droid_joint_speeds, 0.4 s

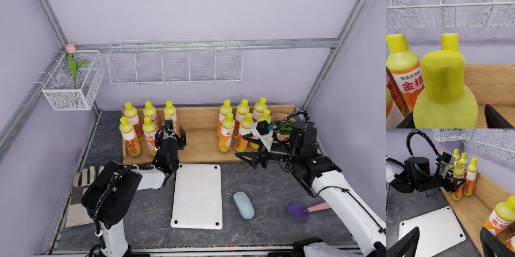R joints 11 67 56 -16 -50 -21, 302 -111 292, 41 86 -30, 90 -44 -2, 76. L joints -30 105 48 52 -33 -2, 469 141 183, 99 5 -10, 5 -100 0, 75. Camera -118 55 898, 64 -1 -77, -1 -100 0

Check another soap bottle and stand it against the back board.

[0.00, 0.00, 0.00, 0.01, 0.00, 0.00, 0.19, 0.00, -0.01, 0.00, -0.02, -0.01, -0.01, 0.97]
